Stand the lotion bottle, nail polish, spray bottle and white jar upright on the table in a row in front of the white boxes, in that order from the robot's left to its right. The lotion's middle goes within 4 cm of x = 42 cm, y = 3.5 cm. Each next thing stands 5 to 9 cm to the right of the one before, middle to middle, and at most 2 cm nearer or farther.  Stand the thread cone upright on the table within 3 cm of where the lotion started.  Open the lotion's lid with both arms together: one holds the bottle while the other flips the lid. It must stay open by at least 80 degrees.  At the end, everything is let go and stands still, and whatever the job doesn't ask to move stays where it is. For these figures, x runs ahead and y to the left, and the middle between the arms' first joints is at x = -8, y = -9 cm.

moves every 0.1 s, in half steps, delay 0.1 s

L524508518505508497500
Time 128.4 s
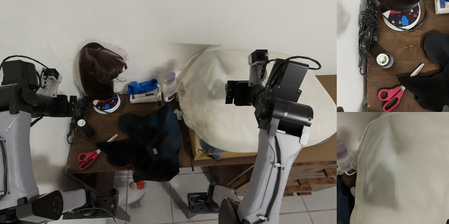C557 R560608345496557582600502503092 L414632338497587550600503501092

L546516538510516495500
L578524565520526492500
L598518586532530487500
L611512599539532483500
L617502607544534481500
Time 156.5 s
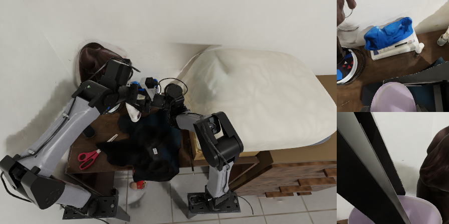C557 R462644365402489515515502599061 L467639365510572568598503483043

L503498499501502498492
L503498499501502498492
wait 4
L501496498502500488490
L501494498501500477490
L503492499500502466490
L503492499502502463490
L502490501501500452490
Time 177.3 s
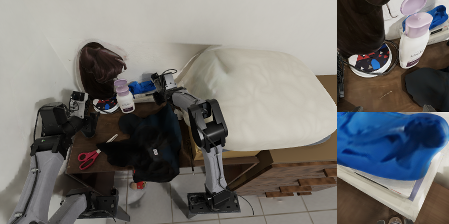C557 R489693403460573556583503556018 L427656350519555582597503476056

R501488496
R501474496
R498460487
R495448477
R474436470498498499490
R454424466
R419422470506494506490
R400418478512494508490
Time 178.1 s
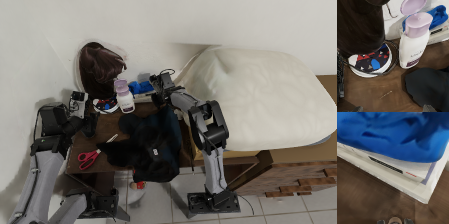C557 R485691394462578549582504557018 L427656350519555582597503476056

R397428494514496509490
R403442506516498509490
R427470516515500507490
R449504521510502503490
R469526526508504502490
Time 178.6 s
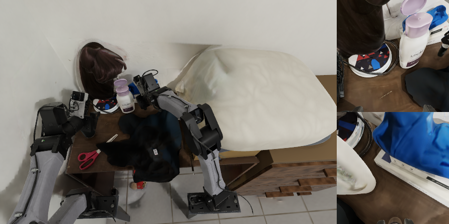C557 R469686389458576549579504561018 L427656350519555582597503476056

R476526530510504503490
R477502532513502506490
R478490529515500507490
R479490525513500506490
R480492523511500506490
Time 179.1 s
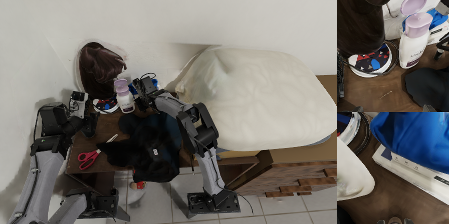C557 R469691391459577550580503560018 L427656350519555582597503476056

R481494519509500505490
R481494519509500505490
R484494518507500504490
R487492513505500504490
R490486511505500504490
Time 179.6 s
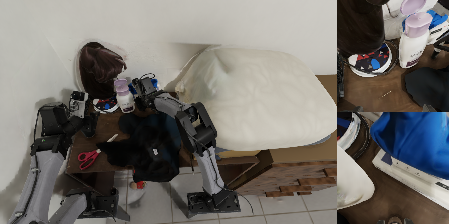C557 R467692392459576551580503560018 L427656350519555582597503476056

R492480510505500504490
R493482508
R496490505
hold
hold
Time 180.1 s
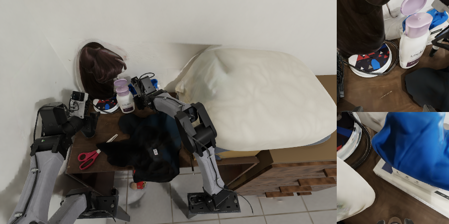C557 R466690393458573553580503560018 L427656350519555582597503476056

hold
R501506498
R501512498
R501516498
R501520498
R501524496
R504526495
R504524493496500499522
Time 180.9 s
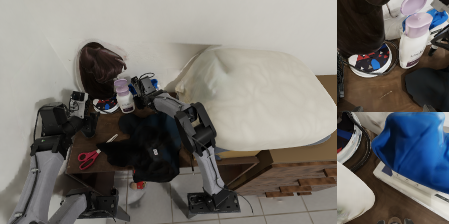C557 R466690394457572554580503560018 L427656350519555582597503476056

R504522493497500497522
R505524491497500497516
R508526490
R508526490495500496500
R508526490495500496500
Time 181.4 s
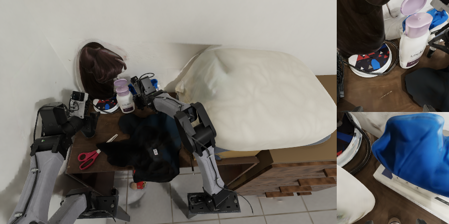C557 R466690394457572555580503560038 L427656350519555582597503476056

R515508480495500496500
R522488471
R532466460497502497500
R538434454498502499500
R555404448495508496500
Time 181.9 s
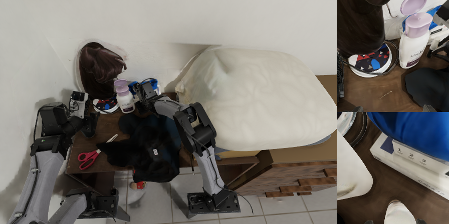C557 R470697388461578549580503560038 L427656350519555582597503476056

R568394446492514493500
R591410447478524482489
R612438446465530472489
R625454450455536462477
R636452456452540459483
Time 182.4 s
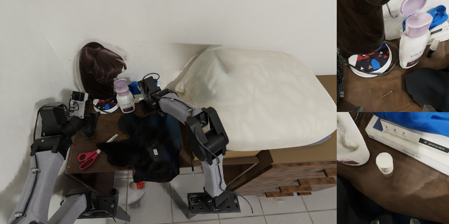C557 R481684381473586544586501550021 L427656350519555582597503476056

R639456455451542457479
R640478444445542455487
R639504436440540451500
R636512431440538453500
R620518434448532460500
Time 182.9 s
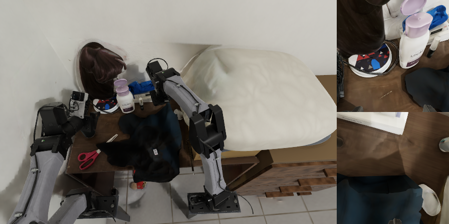C557 R498677380498596529595493531000 L427656350519555582597503476056

R604522437456526467500
R579532444468516475500
R558538456478510482500
R541530463483506488500
R531510476490504492500
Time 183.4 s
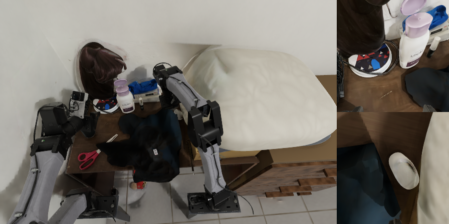C557 R511686373515598508596483522000 L427656350519555582597503476056

R525488489497504495500
R523486488497504495500
R524486485496504494500
R524486485494504494500
R522486484493502496500
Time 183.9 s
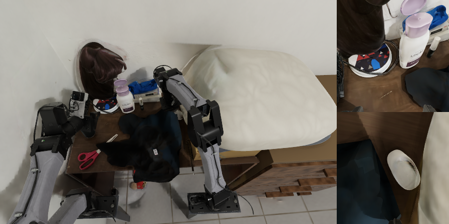C557 R512687374516598510596483521000 L427656350519555582597503476056

R518486483495502496500
R511488487
R505488491
R502488492
R499488496
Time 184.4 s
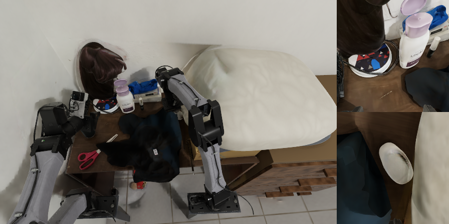C557 R514686372518598506596481520000 L427656350519555582597502476056

R499490497
R498494499
hold
hold
hold
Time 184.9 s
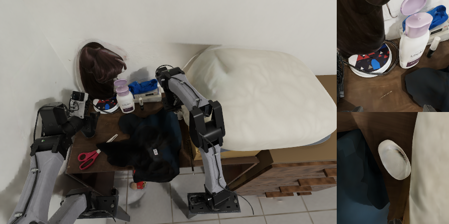C557 R515685372518598507596481520000 L427656350519555582597502476056

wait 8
R503508503492502498500
R510514503486504498500
R512530502480506496500
R517556499477506494500
R518574489473504493500
R515576486475502494500
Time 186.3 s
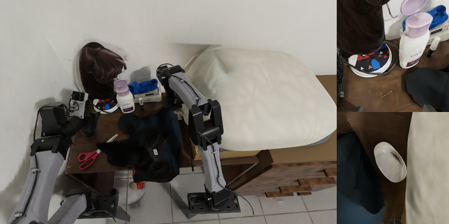C557 R516687373520598502596480519000 L427656350519555582597502476056

R509566486478500497500
R507564483480500498500
R507566485480498498500
R506566487482498498500
R504566493484498499500
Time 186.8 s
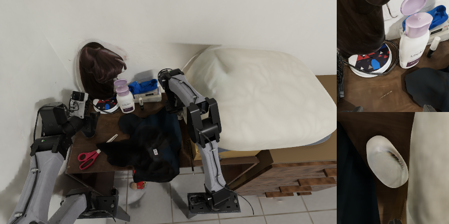C557 R518693371522597496596479519000 L427656350519555582597502476056

R504564493485498499500
R504564495485498501500
R504562493485496501500
R504558493485498499500
R504554493485498499500
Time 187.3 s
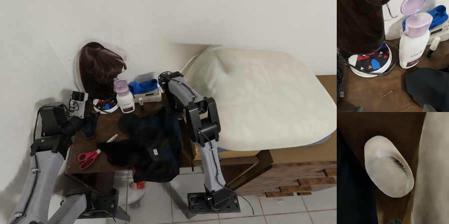C557 R519697371523597495596479520000 L427656350519555582597502476056

R504548493487498500500
R504544493487498500500
R504542493487498500500
R504540493487498500500
R502536492489500501500
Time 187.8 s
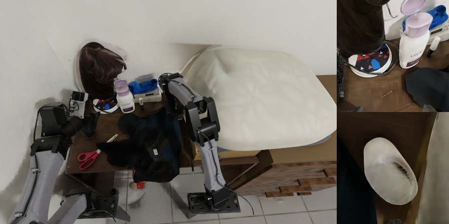C557 R519700371524597492595478521000 L427656350519555582597502476056

R499522496493500502500
R495510496
R494500500
R494498500
R494498500
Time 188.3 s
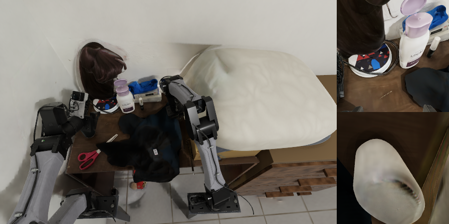C557 R520703370524597489595479522000 L427656350519555582597502476056

R494498500
R494498500
R496498501
R496498501
R497498501
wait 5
R498498506498498499500
R499498508497496497500
R500498513495494496500
R505498510492492493500
R508498509490492491500
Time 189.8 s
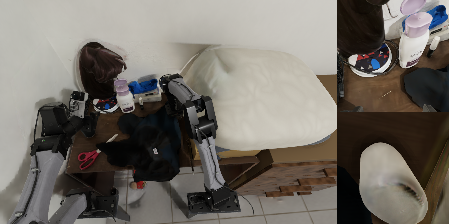C557 R519703372523597489595480523000 L427656350519555582597502476056

R508500509491490489500
R509502511495492488500
R511502512498492487500
R510502514501490485500
R510500516502488486500
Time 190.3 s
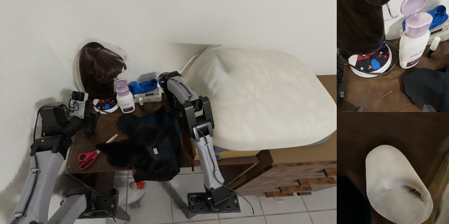C557 R518703376523597489594480526000 L427656350519555582597502476056

R507500517502486486500
R506498519504484487500
R503498524506484487500
R502496526508486488500
R498496531509488490500
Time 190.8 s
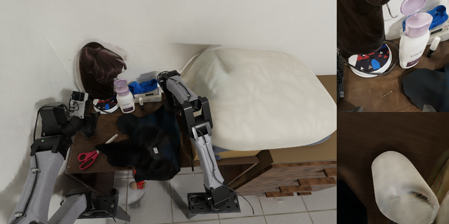C557 R517703379524597492593479532000 L427656350519555582597502476056

R496496530511490491500
R496496530513488494500
R496496530513488494500
R493496534515488494500
R493496534516486495500
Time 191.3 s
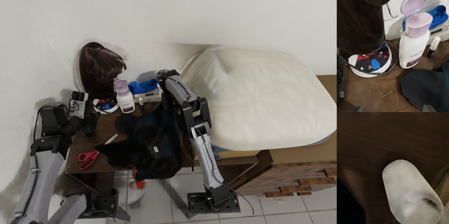C557 R515703382523597496591480535000 L427656350519555582597502476056

R493496534516486495500
R494496532515484494500
R496494526513484494500
R499494523511484493500
R500494521511484493500
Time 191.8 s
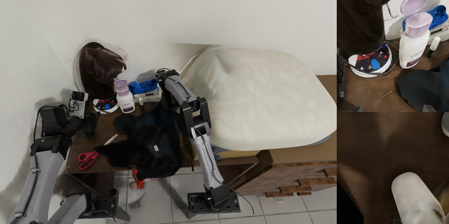C557 R513704386521598502589481541000 L427656350519555582597502476056

R501492517509484492500
R499492515509484492500
R499490515509484492500
R499488515509486492500
R499486515509486492500
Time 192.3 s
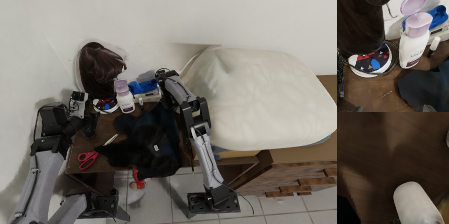C557 R513704387520598503586481547000 L427656350519555582597502476056

R500486513509488492500
R501486511509492492500
R501486509509494492500
R501486509509496492500
R501486509509496492500
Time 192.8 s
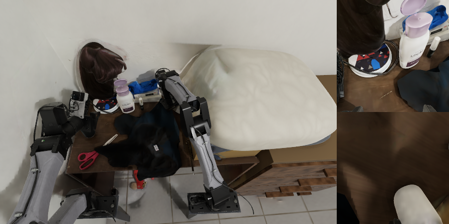C557 R513705388520598505584480550000 L427656350519555582597502476056

R500484506508498494500
R498486506507498498500
R497486503
R495486503
R497488501
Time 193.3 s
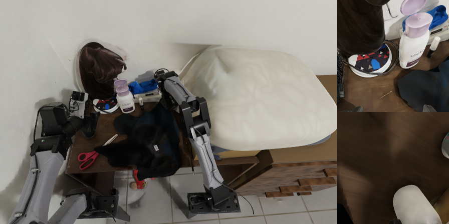C557 R513704388523597507583476551000 L427656350519555582597502476056

R499490502
R504490501
R506492500
R506494500
R507496498
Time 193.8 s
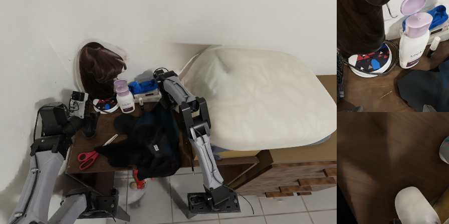C557 R512703389522597510582476551000 L427656350519555582597502476056

R505498497
R503498497
hold
hold
R501502496
